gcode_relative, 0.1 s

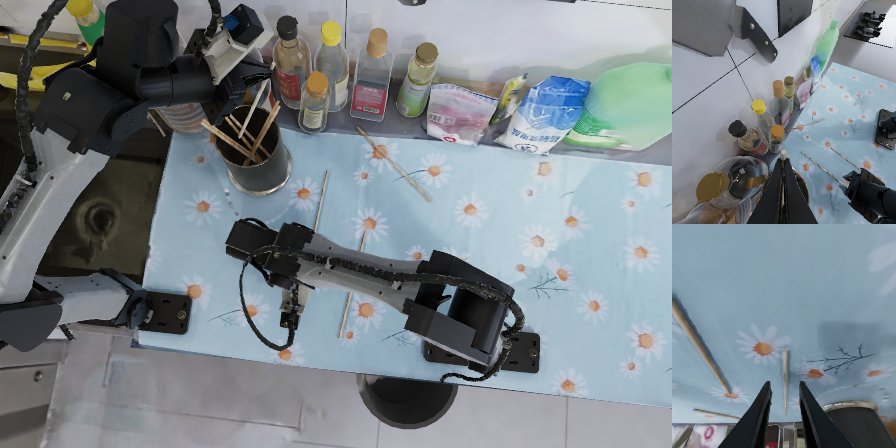R 121 11 35, 17 -4 -98, 10 99 -2, 30. L 320 79 333, 44 -70 -57, -85 -53 -1, 3. Camera -8 -53 1021, 19 2 -98, 11 -99 0

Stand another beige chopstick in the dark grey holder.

T1 G91 G1 X-0.2 Y0.2 Z-2.1 A0.0 B0.0 C0.0 S30.9
T2 G91 G1 X-5.4 Y6.8 Z-22.6 A-1.1 B-0.3 C0.0 S0.0
